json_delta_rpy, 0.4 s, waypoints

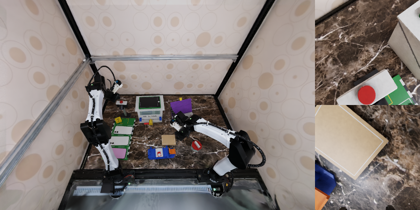R 232 -100 102, 8 16 -98, 63 -78 -7, 37. L 469 342 262, 50 -31 -81, -56 -83 -3, 0. Camera -130 60 887, 64 -1 -76, -1 -100 0

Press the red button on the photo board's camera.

{"right": {"position": {"x": -28.5, "y": -83.5, "z": 4.5}, "rotation": {"roll": -7.7, "pitch": 4.5, "yaw": -6.8}, "grip": 0.38}, "left": {"position": {"x": -1.5, "y": 6.5, "z": -8.2}, "rotation": {"roll": -0.6, "pitch": 1.8, "yaw": 1.0}}}
